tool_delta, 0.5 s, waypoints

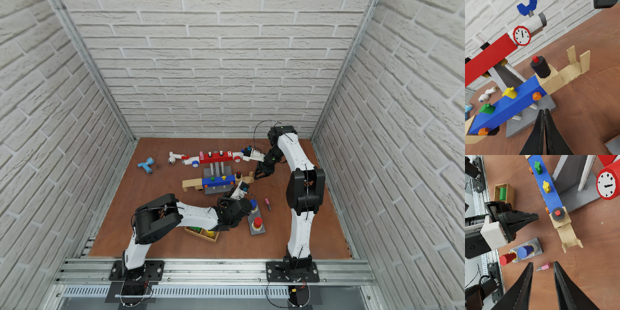R 109 724 490, -48 85 -19, 23 33 92, 29. L 2 805 457, 4 34 94, 87 46 -20, 0. Camera 889, 0 77 64, 100 0 0

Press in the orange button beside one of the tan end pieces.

R544539535492544437501 L498500500500500501500
